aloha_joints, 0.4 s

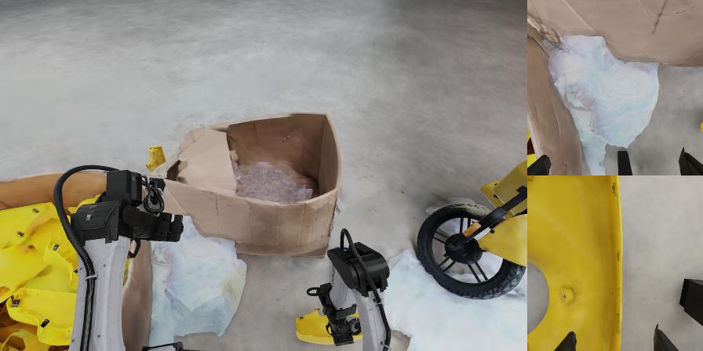R joints 19 136 28 7 16 102, 159 -257 133, -8 -31 -95, -98 -12 12, 53. L joints 13 78 100 -85 7 11, 279 309 621, 46 -1 -89, -1 -100 1, 92. Camera -41 24 1194, 67 4 -74, 6 -100 0
[0.218, 1.365, 1.738, -1.479, 0.114, 0.198, 1.00, 0.329, 2.370, 0.497, 0.115, 0.279, 1.784, 0.57]

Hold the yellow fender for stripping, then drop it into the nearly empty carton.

[0.218, 1.365, 1.738, -1.479, 0.114, 0.198, 1.00, 0.322, 2.515, 0.532, 0.214, 0.282, 1.780, 0.45]
